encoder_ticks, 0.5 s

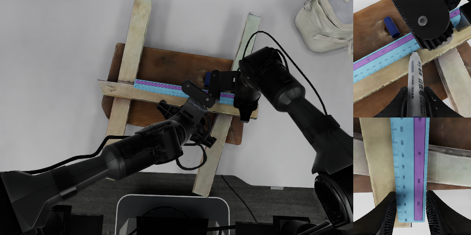R joints 26 109 -76 -5 64 -55, 324 -166 108, 0 -6 -100, 99 -13 1, 28. L joints -59 103 -71 23 36 -39, 266 -46 151, 41 -30 -86, -57 -82 1, 15. Camera 102 -9 859, 22 1 -98, 4 -100 0
2345,3289,1187,1991,2774,1423,28,1374,3216,1242,2306,2454,1608,15

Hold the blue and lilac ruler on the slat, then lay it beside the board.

2339,3255,1167,1998,2834,1462,17,1390,3127,1252,2262,2522,1674,0
